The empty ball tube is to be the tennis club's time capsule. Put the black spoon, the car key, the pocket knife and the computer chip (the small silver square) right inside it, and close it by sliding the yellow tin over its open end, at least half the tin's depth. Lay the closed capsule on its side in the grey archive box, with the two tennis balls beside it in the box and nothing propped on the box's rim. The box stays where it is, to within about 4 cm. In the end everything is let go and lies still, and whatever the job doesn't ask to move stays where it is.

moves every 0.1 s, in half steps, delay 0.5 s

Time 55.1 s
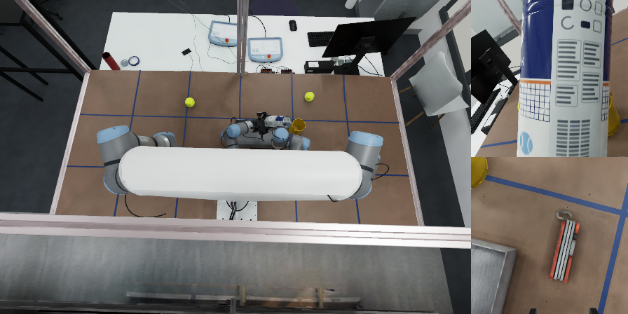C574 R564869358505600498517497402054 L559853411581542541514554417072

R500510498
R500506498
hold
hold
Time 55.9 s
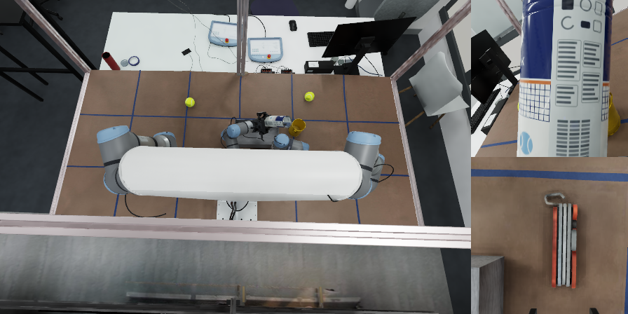C574 R563883358500600500501500400054 L559853411581542541514554417072

R520514500500502500500
R540528499
R556548499500506500500
R566564498500506500500
R554570499
R540570501
R524554500
R512536501
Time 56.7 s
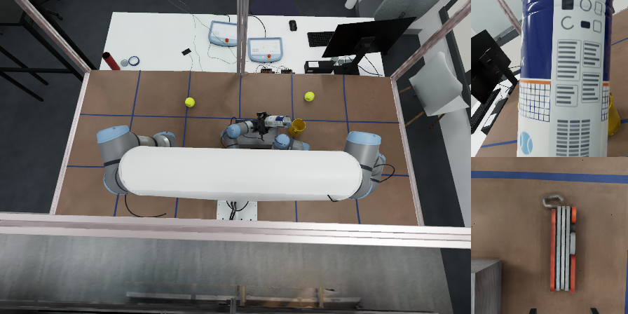C574 R564885358500600500501500400054 L559853411581542541514554417072

R506520499502500500460
R502510502502500500460
R502506500500500500460
R500502500
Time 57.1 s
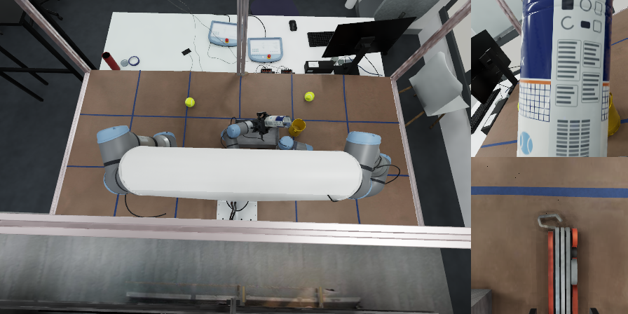C574 R571892358500600500499500400054 L559853411581542541514554417072

R500502500500500500460
R500500500500500500471
R500500500500500500471
R500500500500500500471
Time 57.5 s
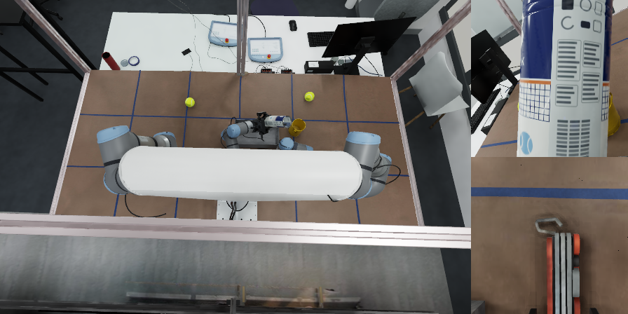C574 R572896358500600500499500400048 L559853411581542541514554417072

R500474500
R500446500
R504402504498492496490
R507362507497484494490
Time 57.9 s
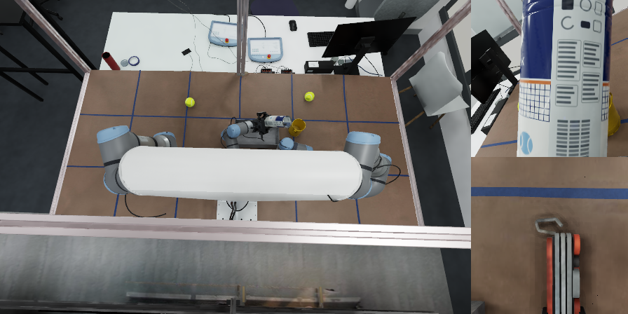C574 R572896358500600500499500400030 L559853411581542541514554417072

R517328515491456485490
R526302522486432477490
R537288529479404470490
R545280536473384464490
R549282538467374465490
R554284540461368465490
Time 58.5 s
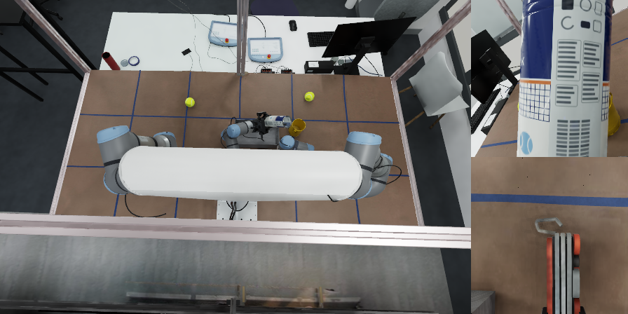C574 R573887358501600499502499400030 L559853411581542541514554417072

R556294539451366470490
R556300539443368473490
R556310541434370476490
R556314541426370478490
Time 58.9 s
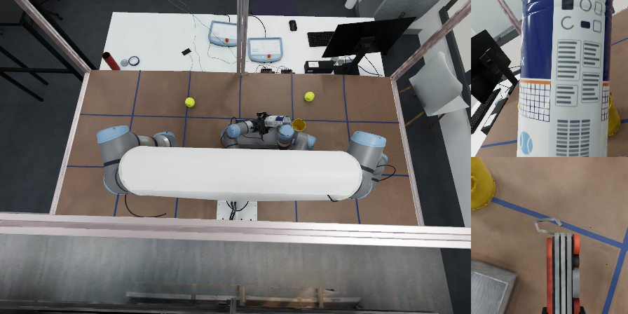C574 R576863361514599495536490407030 L559853411581542541514554417072

R556324541418372485490
R556330543413374489490
R556340543403376496490
R556346543398378503490
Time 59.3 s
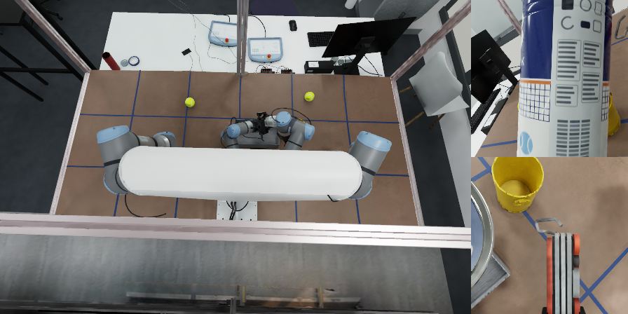C574 R582840366532594490574469441030 L559853411581542541514554417072

R558356543389382512490
R558362545383386516490
R546392550381392520490
R535420555381398522490
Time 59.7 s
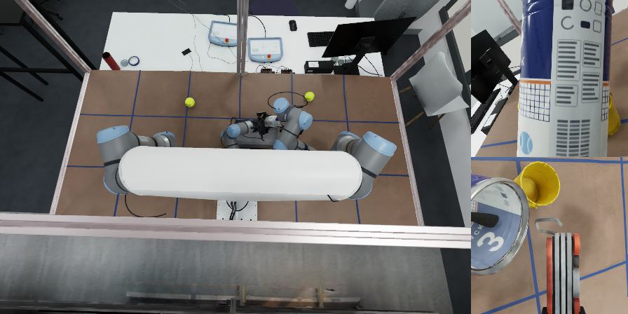C574 R588821371545587483588453492030 L559853411581542541514554417072

R515462553403420518490
R496500551425440515490
R491512537451462510490
R490516525472480506490
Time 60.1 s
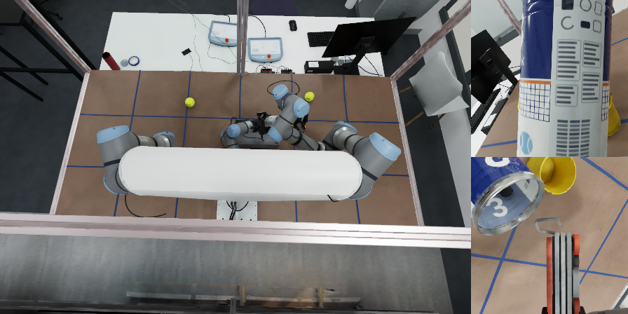C574 R594807375554580473580461545030 L559853411581542541514554417072

R493510513486490503490
R495506506494496503490
R496502502
hold
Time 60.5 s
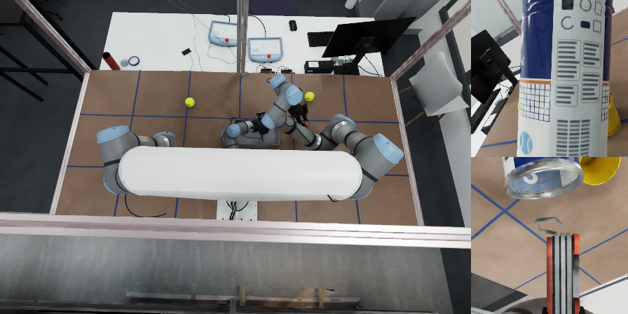C574 R596801381560571463560491579030 L559853411581542541514554417072

hold
hold
hold
hold
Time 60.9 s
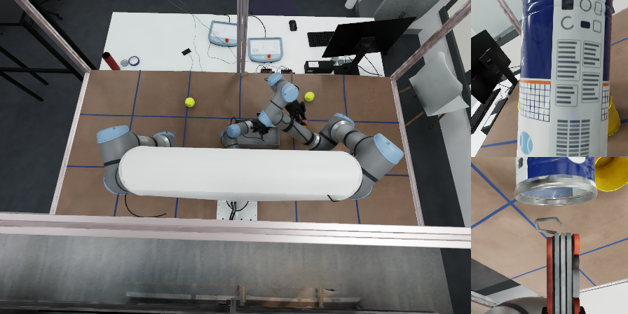C574 R596803383561568460555499583030 L559853411581542541514554417072

hold
R489514507
R475530516
R460550528
R449566535
R443576539
R439580539
R443576537
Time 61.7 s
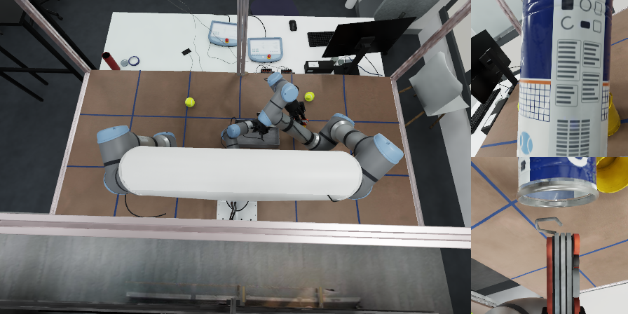C574 R595803384561569460555500583030 L559853411581542541514554417072

R447568533
R462550523
R475532516
R487520509500500500517
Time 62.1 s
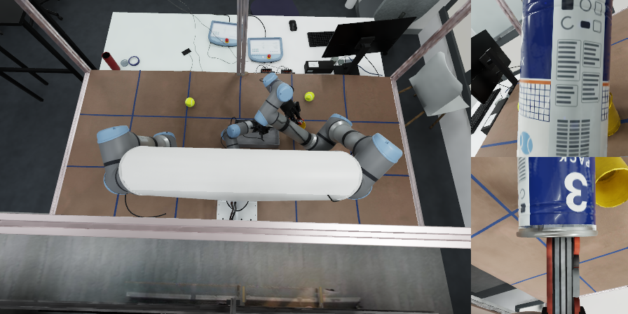C574 R589810387561569460555499583030 L559853411581542541514554417072

R492510505500500500517
R496506502500500500517
R498504500500500500517
R498502500500500500515
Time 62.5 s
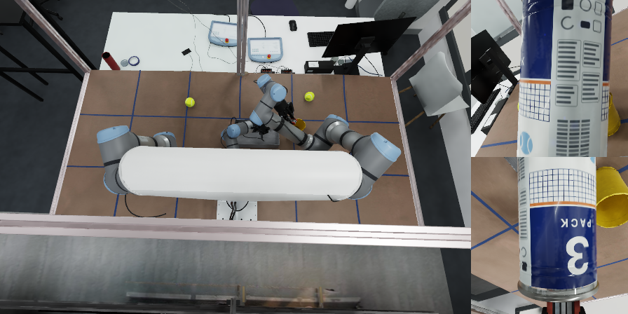C574 R584817391561569460555499583030 L559853411581542541514554417072

hold
hold
hold
hold
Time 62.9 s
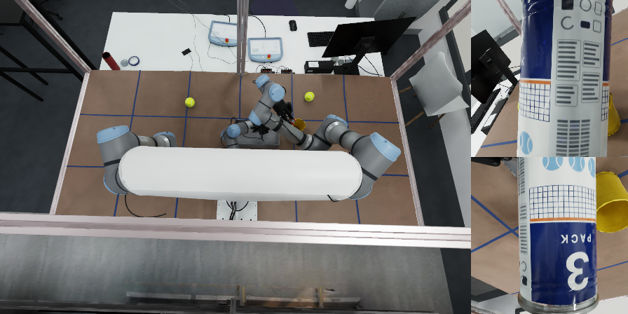C574 R582820392561569460555499583039 L559853411581542541514554417072

hold
R513478493 L476490504509498513490
R525454484 L451480508519498529490
R542454476527508508540 L407464516537498553490
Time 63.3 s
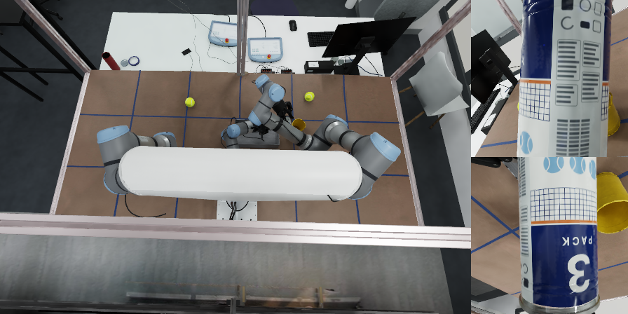C574 R582820392561569460555499583047 L559853411581542541514554417072

R556460473552516516540 L371452521549498574490
R554508479585528527540 L366450524551498576490
R549552488607536535540 L371452521548498572490
R540586495624542541530 L405464514535498553490
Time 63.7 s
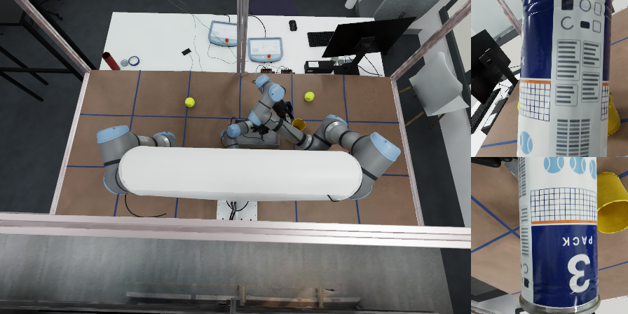C574 R582819392561569460555499583047 L559852411580543541513555417072

R532604497633544547515 L437478509523498534490
R528612498637546548500 L464490501512500519490
R524612498639546552500 L482496500505500510490
R522610498639546552500 L492500499
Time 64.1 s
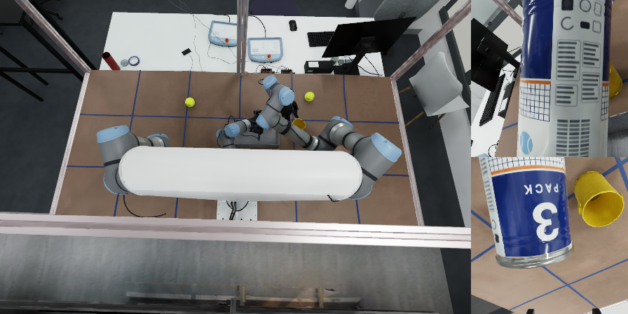C574 R587816389555578471560487579066 L547848414568554550498569428072

R522606498641546554500 L496502498
R524604498641546554500
R526604498641544554500
R526602498635542553500
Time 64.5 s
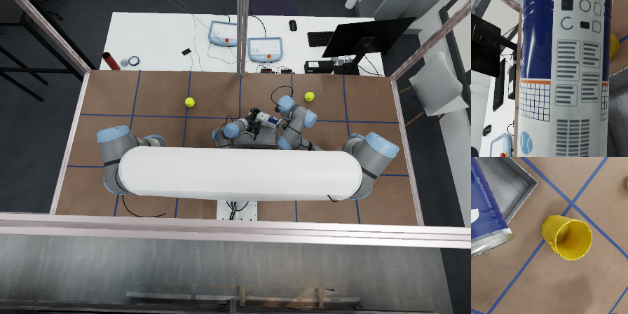C574 R592830390539591511575461553088 L537844415557559557486576437072

R526598496631538549500
R524600498616532542500
R522602502604526537500
R521614512583520529500
